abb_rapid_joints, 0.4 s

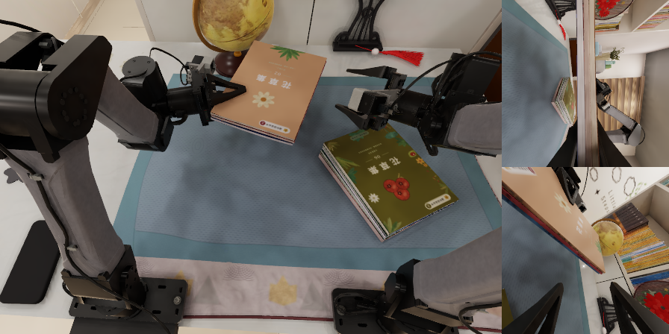R joints -14 93 41 21 -67 -86, 383 -162 160, 56 81 -19, 54 -18 82, 67. L joints -2 116 44 75 74 -90, 378 54 149, 23 -97 0, -5 -1 100, 18. Camera -35 -2 548, 51 5 -86, 6 -100 -2
T_ROB_R: MoveAbsJ [-14.3,93.2,41.4,21.2,-66.7,-86.5], vmax, fine, tool0;
T_ROB_R: g_MoveTo 67.0;
T_ROB_L: MoveAbsJ [-2.3,115.7,43.7,75.5,73.8,-89.5], vmax, fine, tool0;
T_ROB_L: g_MoveTo 17.9;

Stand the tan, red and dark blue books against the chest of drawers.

T_ROB_R: MoveAbsJ [-13.1,95.5,39.1,24.3,-69.0,-86.7], vmax, fine, tool0;
T_ROB_R: g_MoveTo 67.6;
T_ROB_L: MoveAbsJ [-2.6,118.1,45.0,76.4,76.8,-90.7], vmax, fine, tool0;
T_ROB_L: g_MoveTo 0.0;
